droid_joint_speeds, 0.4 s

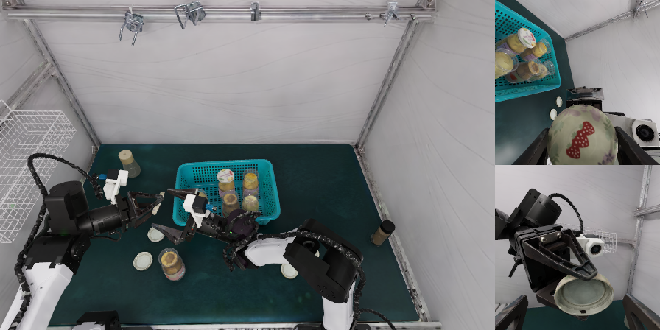R joints 54 106 51 78 -22 3, 238 142 306, 19 92 35, 96 -24 11, 91. L joints 1 50 47 -23 58 -47, 250 164 311, 50 -83 -23, -19 -36 91, 58. Camera -127 -50 895, 65 -2 -76, -1 -100 1

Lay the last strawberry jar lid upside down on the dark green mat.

[0.02, 0.01, 0.09, 0.00, 0.01, 0.00, 0.01, 0.00, 0.00, -0.03, -0.04, -0.06, 0.02, 0.60]
